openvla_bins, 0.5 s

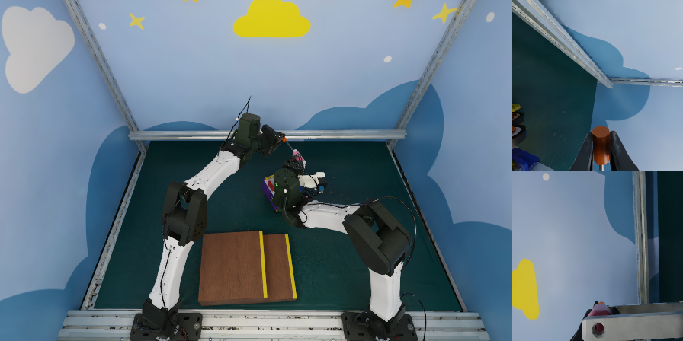R 140 -41 891, 35 -72 60, -5 63 78, 20. L 91 -119 951, 73 -23 65, 33 -71 -62, 14. Camera 892, -1 -63 -78

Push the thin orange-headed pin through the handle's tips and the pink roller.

131 128 129 127 129 128 0 129 129 127 126 128 130 0
